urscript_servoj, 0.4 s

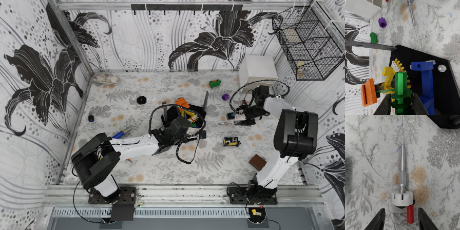R joints -8 107 68 -44 -23 -108, 360 -288 49, 17 38 -91, 96 15 25, 45. L joints -55 94 50 5 -13 53, 289 -29 118, 64 -47 -60, -69 0 -73, 25. Camera -125 39 903, 52 1 -86, 0 -100 -1
servoj([-0.1399, 1.8730, 1.1903, -0.7676, -0.4087, -1.8920]) # right
rq_move(130) # right
servoj([-0.9559, 1.6333, 0.8685, 0.0851, -0.2201, 0.9262]) # left
rq_move(184) # left

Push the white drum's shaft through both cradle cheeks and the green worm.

servoj([-0.1133, 1.9139, 1.1734, -0.7039, -0.4047, -1.8616]) # right
rq_move(127) # right
rq_move(255) # left
